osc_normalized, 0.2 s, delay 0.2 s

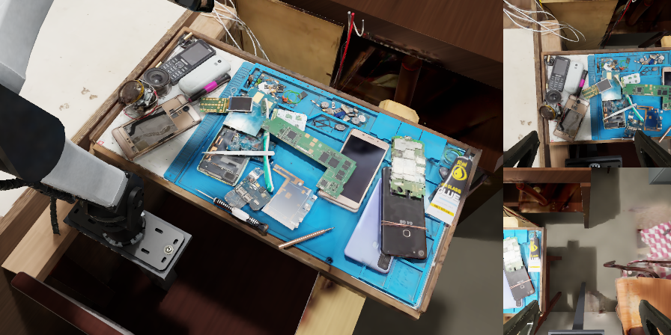R 271 -352 308, 49 0 -87, 0 -100 0, 93. L 272 329 281, 42 -4 -90, -4 -100 3, 93. Camera -122 -2 709, 41 23 -88, 48 -88 0

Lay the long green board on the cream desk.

[0.000, 0.000, 0.000, 0.000, 0.000, 0.000, -1.00, 0.007, -0.233, -0.186, 0.031, 0.066, -0.416, -1.00]
